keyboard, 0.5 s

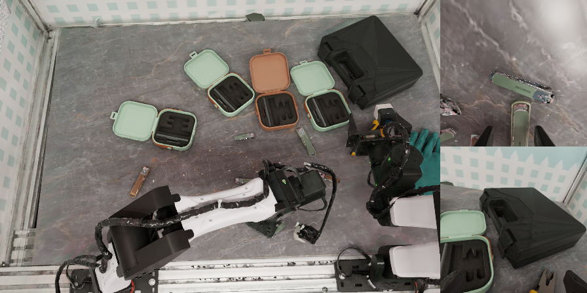R 352 777 385, 3 19 98, 98 -18 1, 91. L 92 851 156, 2 100 1, -51 2 -86, 38. Camera 880, -2 93 37, 100 2 0

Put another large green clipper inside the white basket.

L> a1
